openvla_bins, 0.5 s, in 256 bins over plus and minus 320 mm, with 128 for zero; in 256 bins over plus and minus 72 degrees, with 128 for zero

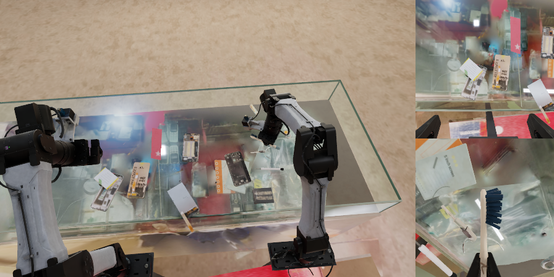R 242 16 1020, 2 56 83, 51 -72 47, 8. L -355 46 705, -1 10 99, 100 -9 2, 95. Camera 923, -2 -54 -84

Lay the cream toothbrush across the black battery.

121 170 99 129 159 176 7 128 128 128 128 128 128 255
